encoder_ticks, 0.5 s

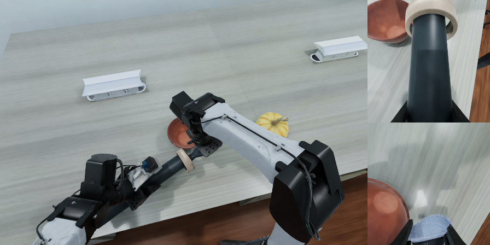R joints 24 110 88 -70 14 92, 340 -146 112, 8 -23 -97, -93 -37 1, 40. L joints -22 78 40 -18 32 36, 264 49 110, 25 -67 -70, -93 -37 1, 45. Camera 101 -12 701, 50 -12 -86, -23 -97 0
2318,3295,3054,1250,2208,3094,40,1801,2932,2506,1848,2412,2457,45

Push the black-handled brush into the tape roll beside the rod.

2367,3309,3057,1244,2205,3155,0,1801,2932,2506,1848,2412,2457,0
